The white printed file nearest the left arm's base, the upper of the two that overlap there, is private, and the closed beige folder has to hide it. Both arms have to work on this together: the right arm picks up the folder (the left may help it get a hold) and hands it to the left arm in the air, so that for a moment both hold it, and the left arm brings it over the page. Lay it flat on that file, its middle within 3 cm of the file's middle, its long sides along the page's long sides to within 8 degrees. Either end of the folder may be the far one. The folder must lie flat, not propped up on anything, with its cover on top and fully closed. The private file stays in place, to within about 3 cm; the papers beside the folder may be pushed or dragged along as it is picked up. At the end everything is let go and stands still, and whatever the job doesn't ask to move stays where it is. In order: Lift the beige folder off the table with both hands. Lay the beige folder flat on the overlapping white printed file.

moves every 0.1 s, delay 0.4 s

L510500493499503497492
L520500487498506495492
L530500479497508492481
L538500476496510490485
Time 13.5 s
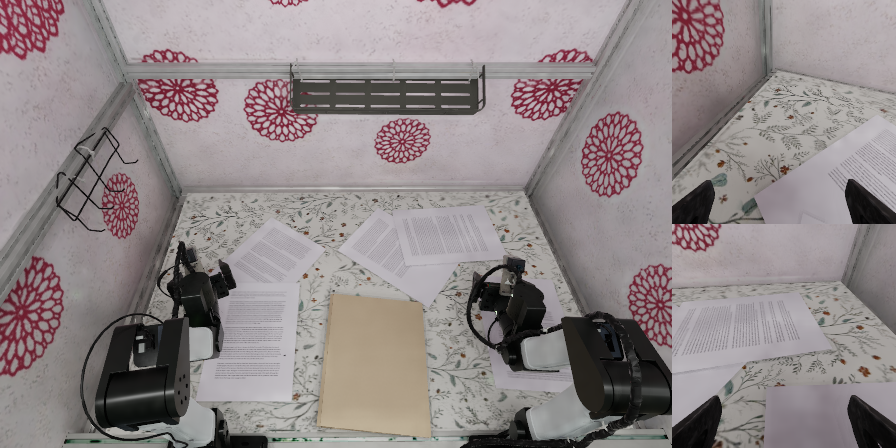C550 R600703377509533594599501490094 L417696378466531589593496537094

L538504475495510489492
L538510473492510489485
L538514471490510489486
L537515471490510489492
L537515471489510489484
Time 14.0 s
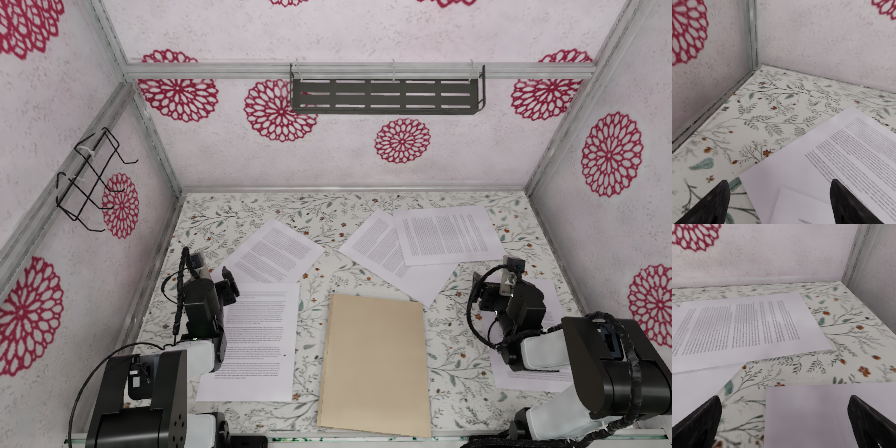C550 R600703377509533594599501490094 L426694373475533591595490529072

L537517470488510489485
L536518470487509490492
L536519469486509490483
L536521469485509491483
L533520470485508492491
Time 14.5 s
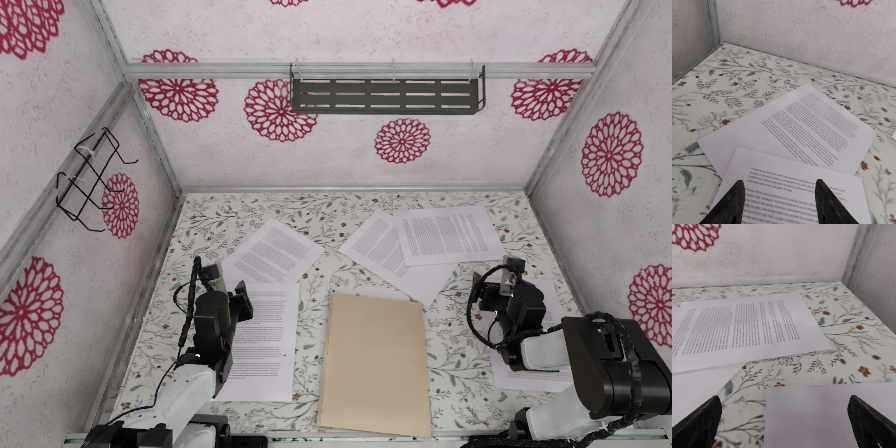C550 R600703377509533594599501490094 L441694363494540592597480516047

L533519471485508492483
L533516472485508493483
L531512475486507493491
L532509477487507493489
L534505480487507493489
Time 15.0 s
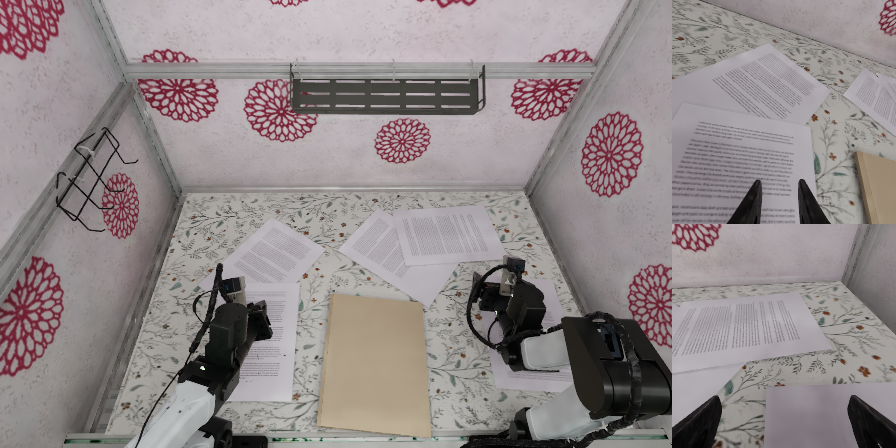C550 R600703377509533594599501490094 L457698353513551585595469503023

L530502484489507493500
L532505485487508494500
L532507486487508494500
L528504489489507495500
L526504492489507496500
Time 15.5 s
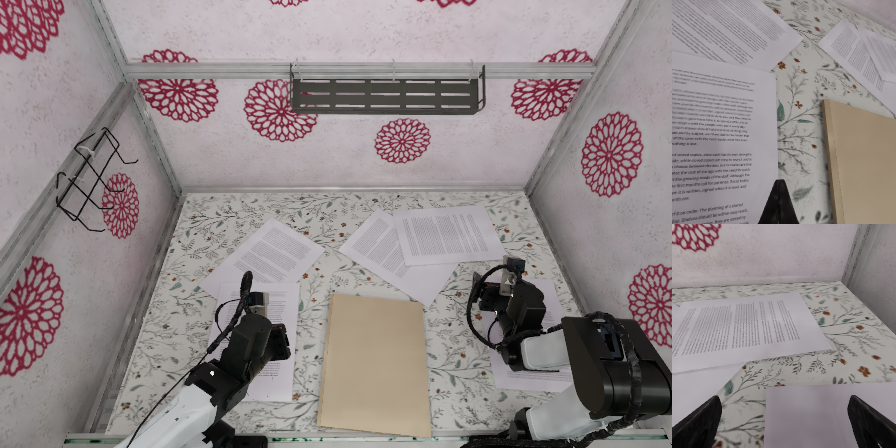C550 R600703377509533594599501490094 L472704342529563572592462495000

L522503496490507496500
L522502497491507497500
L520500498493507497500
L517499500495505497500
L515497503498504497500
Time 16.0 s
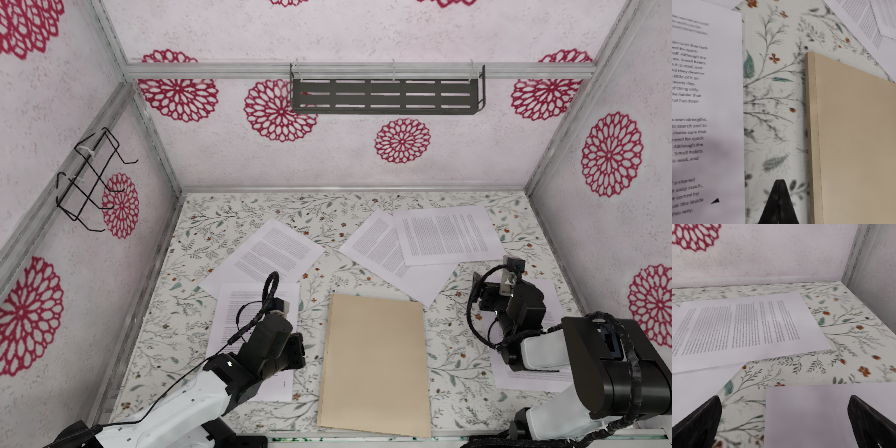C550 R600703377509533594599501490094 L481710336538573557591458493000

L513498505499503497500
L513497506501502497500
L513497507501502497500
L513497508501501497500
L510496507501501497500
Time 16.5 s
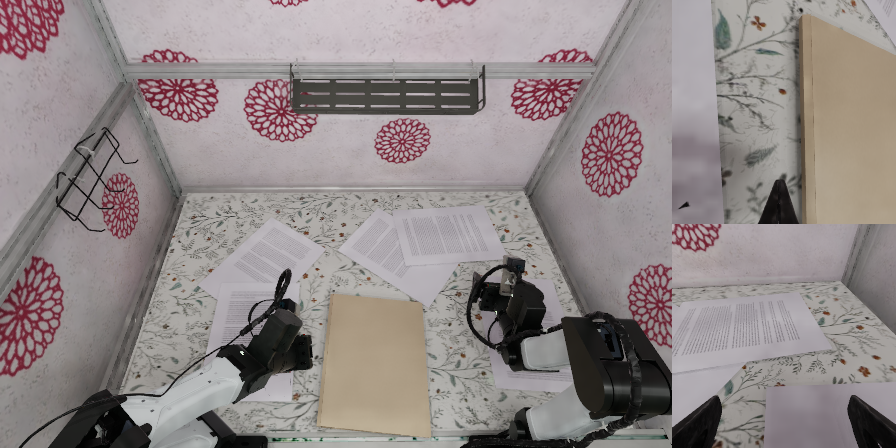C550 R600703377509533594599501490094 L486714334541579546590457492000

L509493507502501497500
L508490507503500497500
L507491506503500498500
L506492505
L505492505
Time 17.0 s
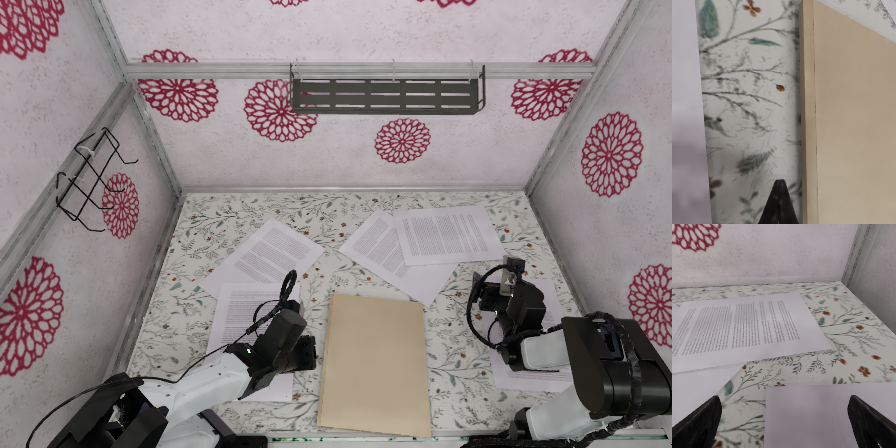C550 R600703377509533594599501490094 L487717335542580543590457492000

L504493505
L503494504
L502497502
hold
hold
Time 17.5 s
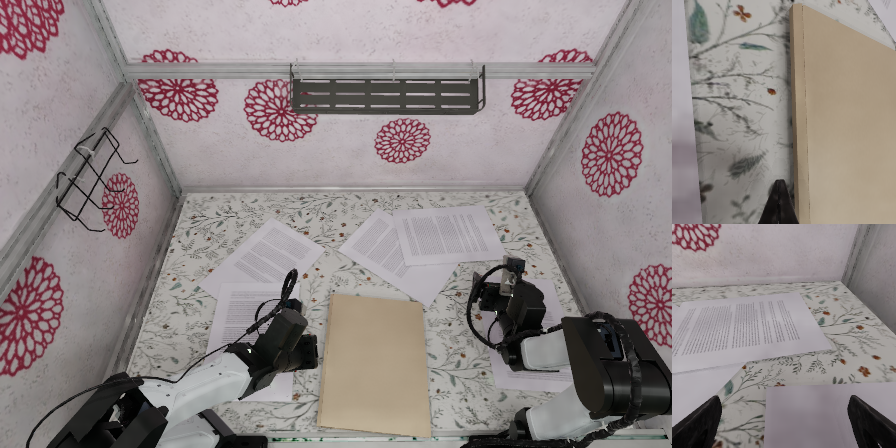C550 R600703377509533594599501490094 L489716335544578544589456490000

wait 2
R499499497500499503500 L504507505496500503500
R498498494500498506500 L508514510493500505500
R496496489501496511500 L508520510492500507500
R494493485501494515500 L505522506492500506500
R492491483501492518493 L504515502495501504500
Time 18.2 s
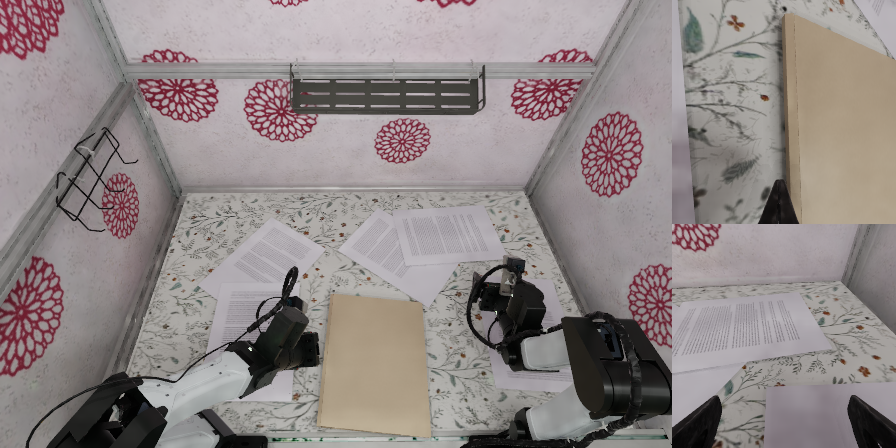C550 R600703377509533594599501490094 L490715336545578545589455490000

R490492483501491520494 L506508502497502502500
R488495482499490520494 L515505506498503502500
R486498481498490521500 L524504512498504502500
R485498482497490520495 L531504519498504501500
R486499483497490519500 L532505522498503501500
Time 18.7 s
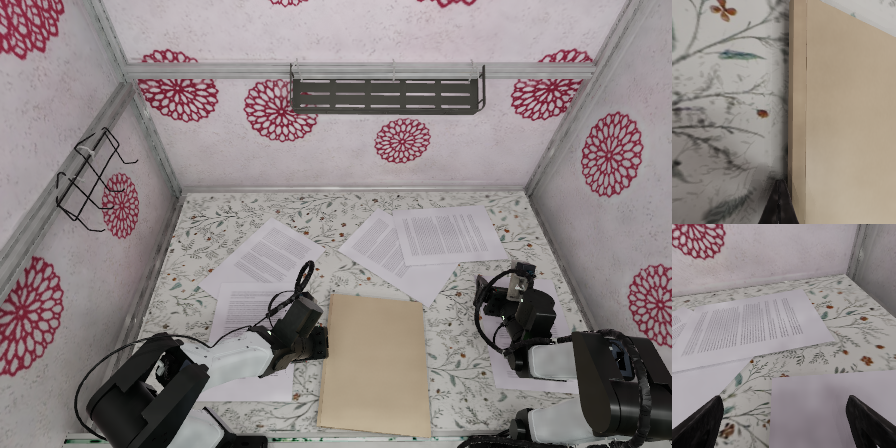C550 R600701373503533594599513493089 L493720340539584538591460493000

R487501485497491516500 L527506519499503501500
R487502483496491516500 L529506518499503500500
R486501482496491517500 L529507516499503500500
R488499484497492514500 L524505513
R488500485496491514495 L527506512499503500500
